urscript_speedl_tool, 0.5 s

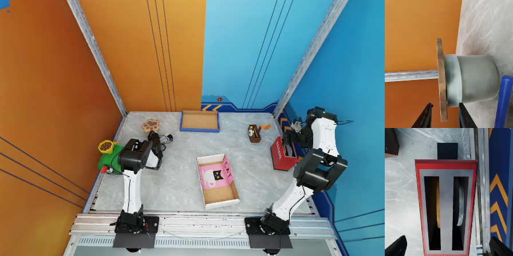R 529 707 465, 3 99 13, 99 0 -17, 92. L -261 810 624, -33 11 94, 3 99 -10, 30. Camera 882, 0 77 64, 100 0 0

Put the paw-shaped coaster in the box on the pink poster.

speedl(in_tool([0.000, 0.000, 0.000, 0.00, 0.00, 0.00]), a=5) # right
rq_move(0) # right
speedl(in_tool([-0.011, -0.002, 0.012, 0.00, 0.00, 0.00]), a=5) # left
rq_move(172) # left
